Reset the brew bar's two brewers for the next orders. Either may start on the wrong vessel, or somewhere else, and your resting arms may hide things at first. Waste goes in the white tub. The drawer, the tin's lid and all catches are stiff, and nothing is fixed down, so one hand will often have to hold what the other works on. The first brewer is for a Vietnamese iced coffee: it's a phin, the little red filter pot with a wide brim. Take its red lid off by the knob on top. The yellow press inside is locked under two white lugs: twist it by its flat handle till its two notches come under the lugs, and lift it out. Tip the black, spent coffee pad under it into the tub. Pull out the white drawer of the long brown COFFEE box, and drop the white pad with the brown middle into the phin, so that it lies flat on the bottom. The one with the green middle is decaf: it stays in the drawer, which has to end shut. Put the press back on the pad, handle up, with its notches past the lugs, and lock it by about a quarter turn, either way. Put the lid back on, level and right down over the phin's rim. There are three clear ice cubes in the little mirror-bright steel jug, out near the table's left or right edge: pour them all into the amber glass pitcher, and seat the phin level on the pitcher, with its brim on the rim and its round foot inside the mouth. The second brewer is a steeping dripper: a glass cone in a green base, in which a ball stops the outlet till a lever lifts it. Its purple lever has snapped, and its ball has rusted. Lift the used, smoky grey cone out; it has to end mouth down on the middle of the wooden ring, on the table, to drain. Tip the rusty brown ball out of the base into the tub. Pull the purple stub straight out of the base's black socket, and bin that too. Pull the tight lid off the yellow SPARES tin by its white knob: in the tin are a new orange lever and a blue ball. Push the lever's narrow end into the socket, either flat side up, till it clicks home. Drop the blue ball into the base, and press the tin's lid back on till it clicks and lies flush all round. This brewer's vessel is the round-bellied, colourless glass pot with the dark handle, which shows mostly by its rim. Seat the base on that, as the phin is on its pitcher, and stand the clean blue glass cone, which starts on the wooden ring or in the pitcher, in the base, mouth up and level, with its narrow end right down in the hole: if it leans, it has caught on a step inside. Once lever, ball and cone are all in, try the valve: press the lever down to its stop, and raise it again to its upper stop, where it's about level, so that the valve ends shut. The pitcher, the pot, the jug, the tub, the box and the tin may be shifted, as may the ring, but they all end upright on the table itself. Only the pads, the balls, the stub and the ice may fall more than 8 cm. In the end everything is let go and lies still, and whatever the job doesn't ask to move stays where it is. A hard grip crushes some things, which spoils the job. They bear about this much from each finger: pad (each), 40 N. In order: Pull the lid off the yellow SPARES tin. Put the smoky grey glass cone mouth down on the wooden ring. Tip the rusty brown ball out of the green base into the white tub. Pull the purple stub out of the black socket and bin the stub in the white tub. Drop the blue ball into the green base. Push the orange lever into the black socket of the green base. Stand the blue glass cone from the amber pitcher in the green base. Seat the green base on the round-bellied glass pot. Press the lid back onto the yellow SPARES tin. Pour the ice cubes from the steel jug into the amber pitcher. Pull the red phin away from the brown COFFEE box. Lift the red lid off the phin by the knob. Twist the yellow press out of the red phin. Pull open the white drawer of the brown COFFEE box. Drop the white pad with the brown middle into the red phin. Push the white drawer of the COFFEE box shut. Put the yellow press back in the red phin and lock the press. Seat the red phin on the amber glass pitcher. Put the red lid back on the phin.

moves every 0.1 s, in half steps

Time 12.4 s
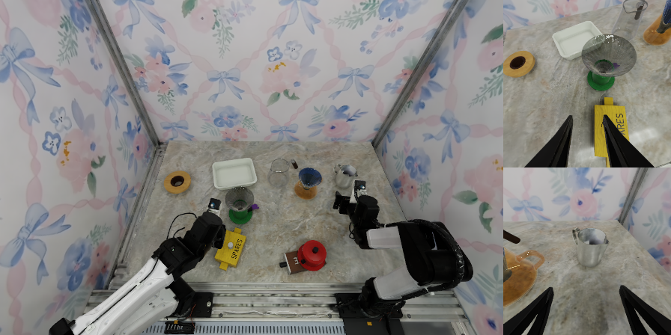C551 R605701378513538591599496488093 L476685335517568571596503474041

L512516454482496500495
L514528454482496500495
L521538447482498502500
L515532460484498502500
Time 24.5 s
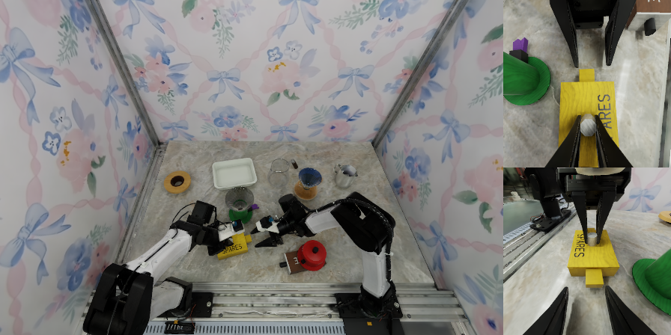C551 R506714332411537472470501595051 L486709329556581517528501404018

R479508513504506499500 L501510496
R480508515504508499500 L501510494
R481510513504508499500 L501510496
R479510513504508499500 L501510496
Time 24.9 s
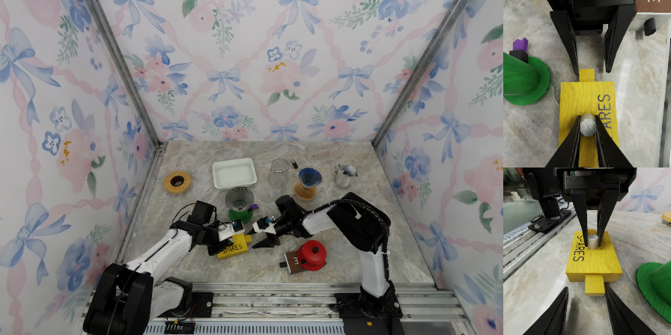C551 R503715331411537471469500595051 L486709329556581517528501404018

R479510513504508499500 L501510494
R486506516504508499500 L501510494
R490504517504508499500 L501510496
R494502517504508499500 L501510496
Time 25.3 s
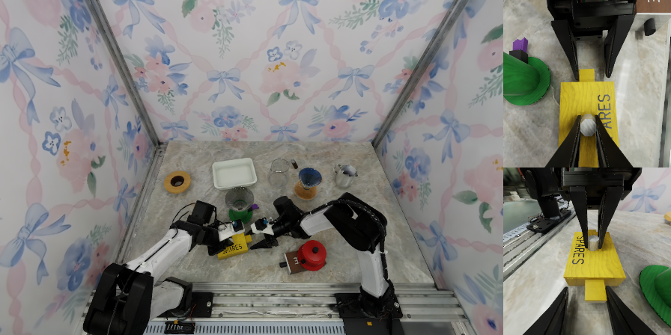C551 R501715331411536471469500595051 L486709329556581517528501404018

R494502517504508497500 L499510496
R496504517504508497500 L499510496
R496504517504508497500 L499510496
R498504512502508498500 L499510494
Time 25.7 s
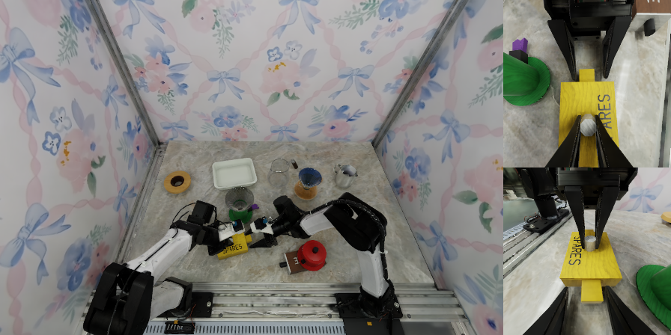C551 R501715332411537473471499596051 L486709329556581517528501404018

R499504508 L499510496
R499502506500504500460 L499510496
R500502502500500500460 L499510496
R502502498500500500468 L499510496
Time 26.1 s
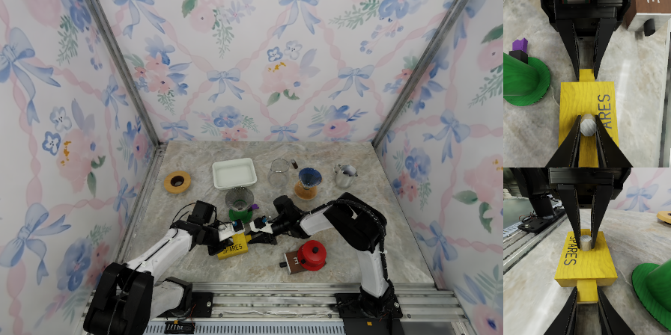C551 R501715333411538475473499596026 L486709329556581517528501404018

R502502498500500500475 L499510496
R502502498500500500475 L499510496
R502502498500500500475 L499510494
L499510496
L499510496
L499510496
L499510496
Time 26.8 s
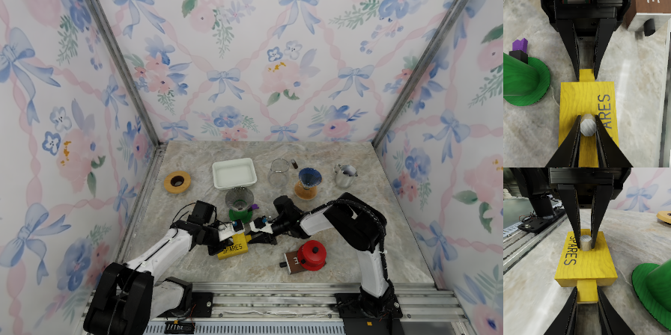C551 R501715333411538475473499596026 L486709329556581517528501404018

L499510496
L499510496
L499510494
L499510496
L499510494
L499510494
L499510494
L499510494
L499510494
L499498494
L499486494
L499470494
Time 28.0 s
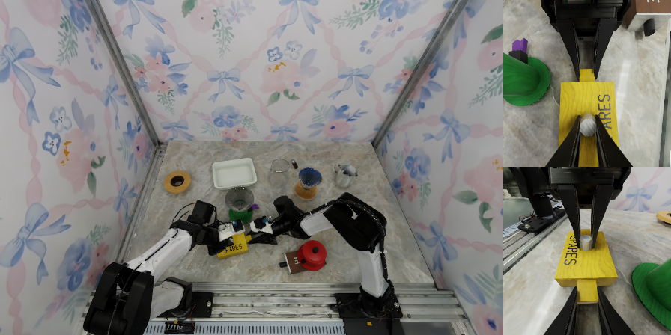C551 R501715333411537476473499596026 L486709329556581516527501404018

L499452494
L499428496
R504504503 L502408498
R508510501495502495490 L504420499
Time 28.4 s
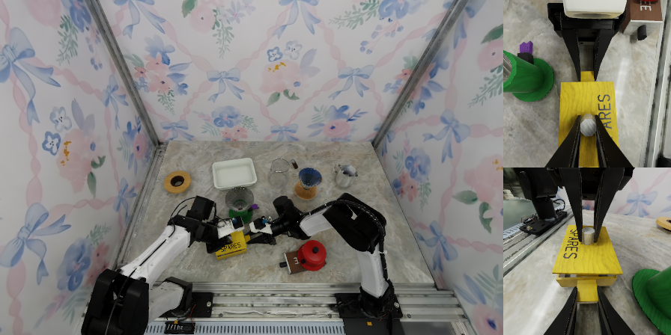C551 R500715332410536475472497596026 L485702329554582516528501404018

R508512501495502493490 L506442497
L504478487
L504490485494504499490
L505486491
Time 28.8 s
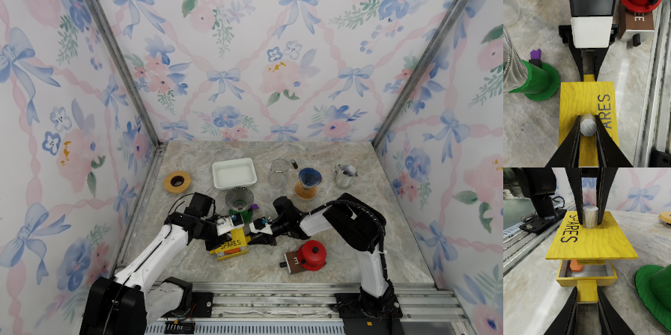C551 R500715332411537474472499596026 L485699329554582516528501404018

L507486495
L508484499
L508484501
L506488501
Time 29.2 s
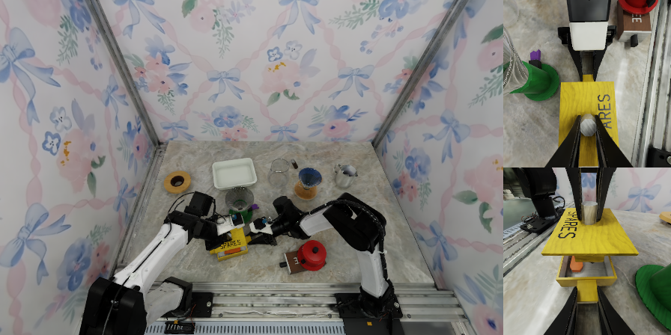C551 R500715332411537474472499596026 L485697328554583515527500404018

L506494497
L504498497
L504496499
hold
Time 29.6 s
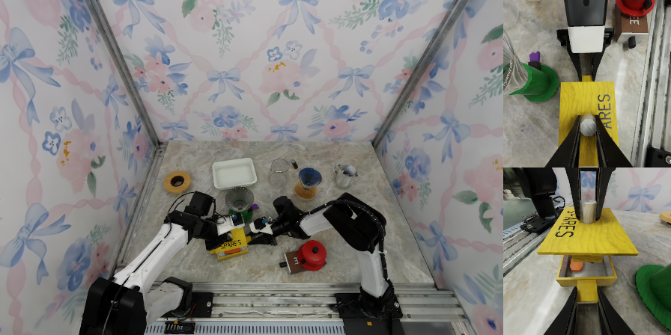C551 R500715332411537474472499596026 L486697328555582515526500404018

hold
hold
hold
L471496508502486500490
L441494512502474500490
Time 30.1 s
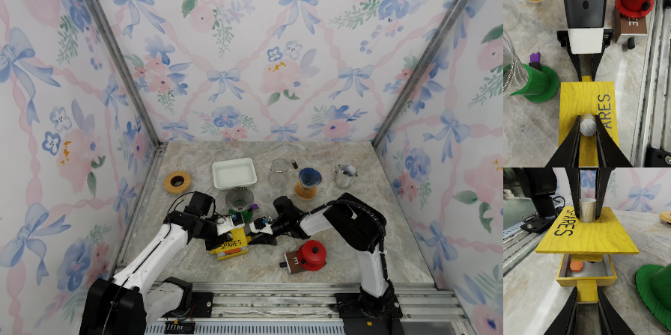C551 R500715332411537474472499596026 L485696329555582517528500404018

L429494513500470500490
L420504508496468501490
L420514502492470501490
L427514499492472501490
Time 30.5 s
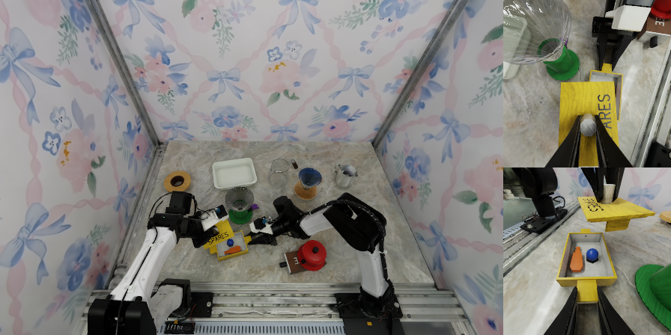C551 R500715332411537474472499596026 L472694333551581529547502412018

L425516498494472501490
L423520498494472499490
L429520499494472499490
L429526499494472499490
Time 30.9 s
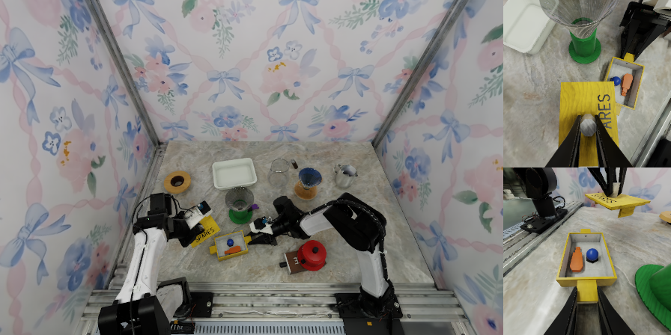C551 R500715332411537474472499596026 L459694335545581538561503421018

L429530499494472497490
L431532499494472497490
L429536499494472497490
L428538503496472497490
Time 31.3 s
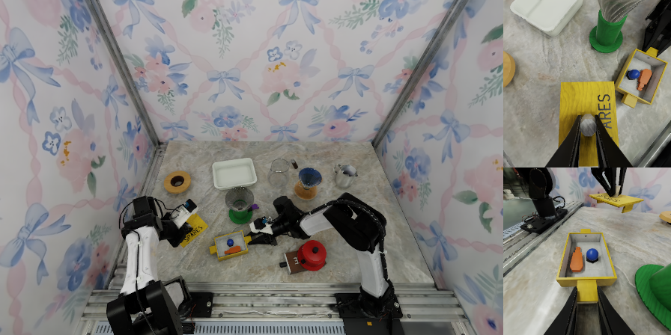C551 R500715332411537474472499596026 L447696336538581544574502432018

L432540505496472497490
L436546504498474498490
L444548505498476498490
L448550505498478498490
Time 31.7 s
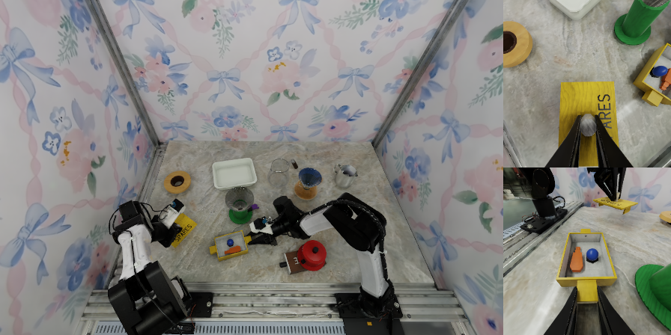C551 R500715332411537474472499596026 L436701338532582548583501444018

L466540502498484498490
L480540499498490498490
L487542496498492498490
L489548493497492496490
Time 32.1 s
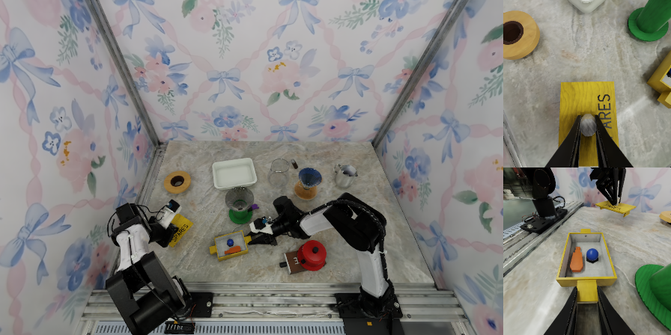C551 R500715332411537474472499596026 L433705339530581550585502447018

L491546493496492497490
L493538493498492498490
L495534495498494498490
L497536492498494498490
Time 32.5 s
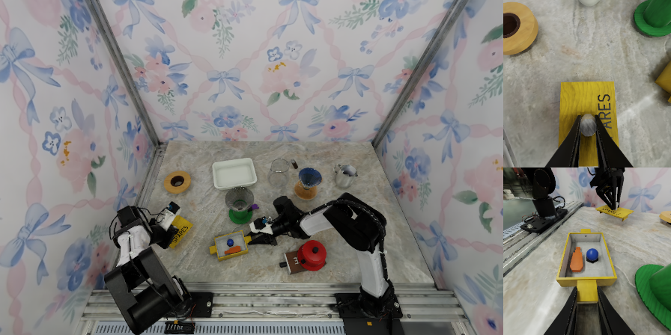C551 R500715332411537474472499596026 L432708340529581551585502448018

L497538490496494497490
L499538490496494497490
L498532488496494497490
L500526488496494497490
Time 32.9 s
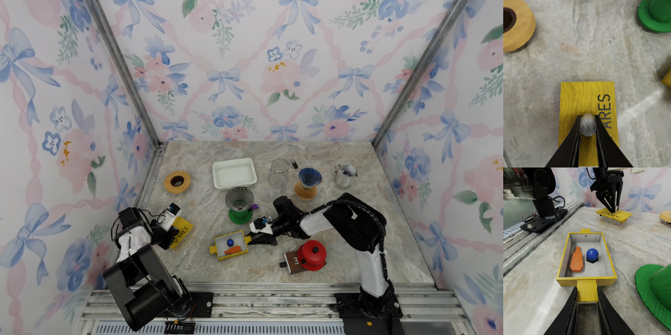C551 R500715332411537474472499596026 L432710340529581551585503448018

L500522488496494497490
L500522488494494497490
L502522486493494495490
L502522486493494495490
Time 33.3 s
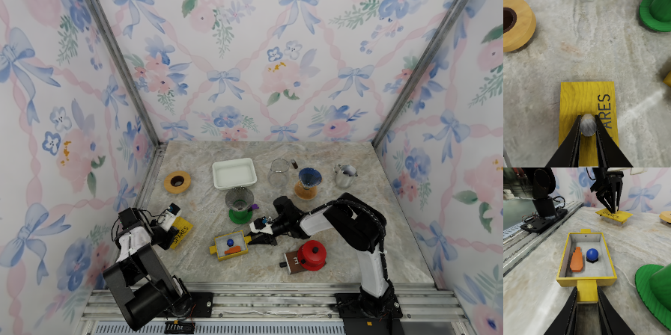C551 R500715332411537474472499596026 L432711339529581551585502448018

L502520488493496495490
L499512492
L498504498
L498504498
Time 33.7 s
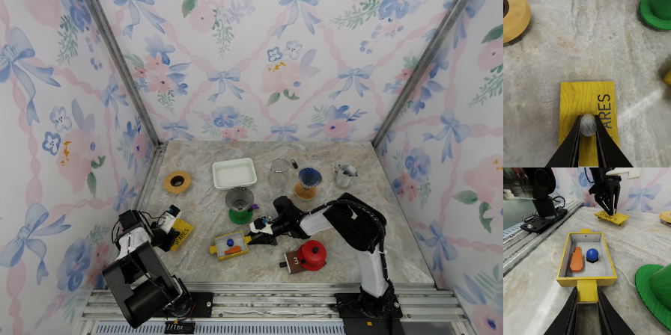C551 R500715332411537474472499596026 L432713339530581550586500449018

L498502498
L498502498
L498502498
L498502498
L498502498
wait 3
R500500500500500500520 L498502498498498502519
R500500500500500500520 L498502498498498502519
R500500498500500500518 L500502498498498502517
R495490493499494506500
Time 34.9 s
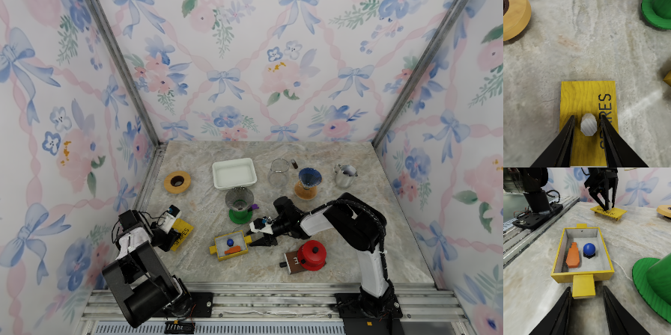C551 R501717334411541478475499597044 L432713338529581550587499450035

R493486491499492506500
R493486491499492508500
R505474493499492506500 L497484492
R518462498499494506500 L492468487
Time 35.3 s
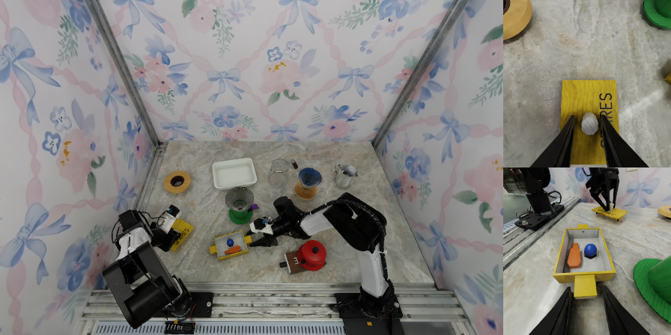C551 R502717333411540476474500597044 L431713338528582550587500451035

R529452504499496506500 L493454481
R535442508501496506500 L492438483
R525424503504496501500 L497448492506506497500
R513414494505494495500 L504464497506508497500
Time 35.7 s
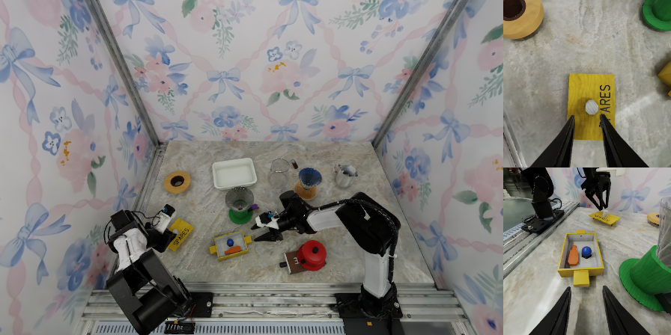C551 R506709336411539478475498597044 L429707335526583549588501453035

R503402494509494491500 L510480501503508496500
R498422498507496493500 L510480503505508495500
R500428498509498489500 L507480507508506497500
R501436496508500483500 L505478509508506497500
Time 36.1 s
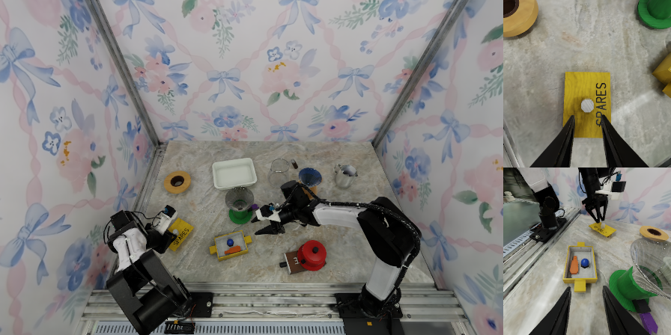C551 R506696337412542478473494596044 L430707334527584548588499452035

R500424498512500480500 L503480510508504497500
R496410503519500477500 L503482510508504497500
R499412504525502473500 L505490505506502497500
R503442506530502464496 L504496503
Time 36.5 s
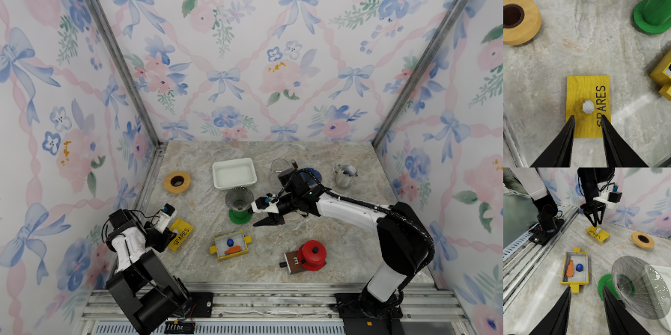C551 R504682339416551483472486595044 L430705335529582549587500450035

R507468507533504459500 L502498502
R509488509534504455500
R510496513536504455500
R509496519538504455500
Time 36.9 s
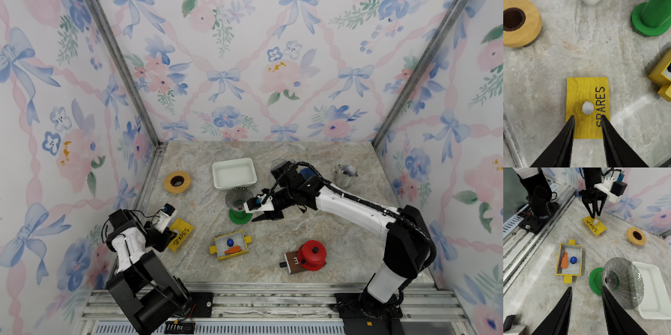C551 R503677340426567493469474591041 L430705335529582550587500450035

R507502523540504454500
R507512525540506452495
R507520525540506452495
R508522527540506452500
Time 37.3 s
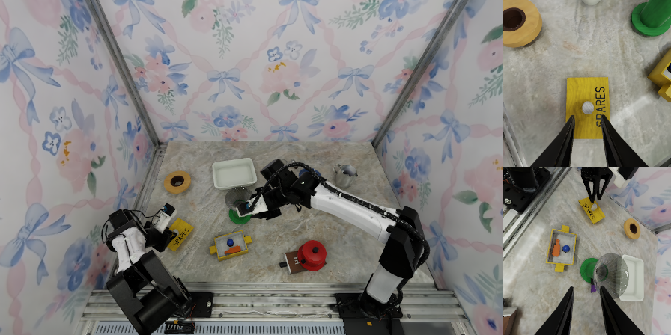C551 R502676343440579508463463585037 L430705335529582550587500450035

R508518531542506454500
R506520533543506456500
R508522533541506458500
R508518529532506466500
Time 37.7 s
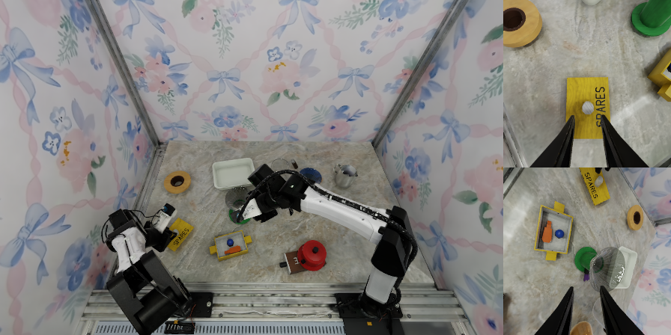C551 R502679345455587523456456578037 L430705335529582550587500450035

R508514527527506472500
R505512526525504477500
R503512522525504479500
R498512518523502479500
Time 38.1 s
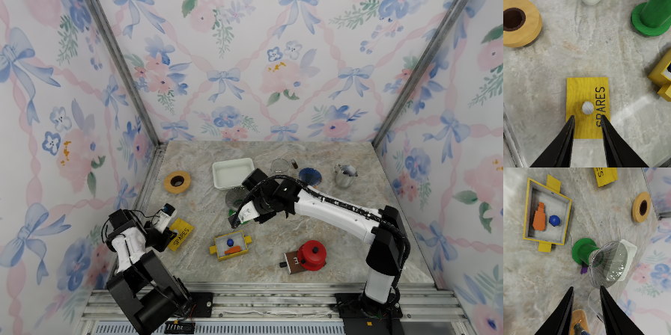C551 R503681347465588532451454574037 L430705335529582550587500450035

R496510517522502483500
R496504517517502488500
R498498514513502492500
R498496512509502495500
